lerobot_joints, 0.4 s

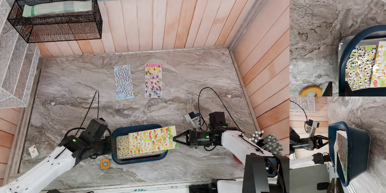R joints -6 86 31 -32 -73 2, 214 -165 102, 12 95 -29, -2 -29 -96, 2. L joints -36 80 43 -35 11 -42, 210 112 63, 13 -33 -93, 5 -94 34, 17. Camera 55 -32 861, 43 -2 -90, -7 -100 -1
{"right_j1.pos": -6.3, "right_j2.pos": 86.2, "right_j3.pos": 30.9, "right_j4.pos": -31.5, "right_j5.pos": -73.3, "right_j6.pos": 2.4, "right_grip.pos": 2, "left_j1.pos": -36.0, "left_j2.pos": 80.1, "left_j3.pos": 43.5, "left_j4.pos": -34.9, "left_j5.pos": 10.9, "left_j6.pos": -42.2, "left_grip.pos": 18}

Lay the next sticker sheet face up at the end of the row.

{"right_j1.pos": -8.4, "right_j2.pos": 70.8, "right_j3.pos": 27.4, "right_j4.pos": -12.9, "right_j5.pos": -81.8, "right_j6.pos": 34.7, "right_grip.pos": 0, "left_j1.pos": -36.0, "left_j2.pos": 80.1, "left_j3.pos": 43.5, "left_j4.pos": -34.9, "left_j5.pos": 10.9, "left_j6.pos": -42.2, "left_grip.pos": 17}
